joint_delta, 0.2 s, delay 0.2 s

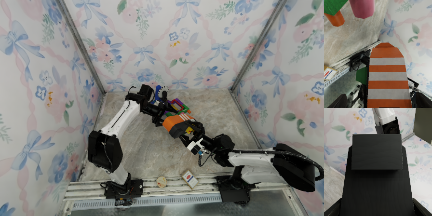R joints 52 72 17 73 -10 -58, 198 -8 286, 44 84 30, 31 -46 83, 77. L joints -21 94 86 -60 60 -48, 273 43 273, -15 -88 -45, 31 -48 82, 83. Camera -123 113 859, 62 -3 -78, -5 -100 1

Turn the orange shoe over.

R501502499491505500459 L490511500518523482501
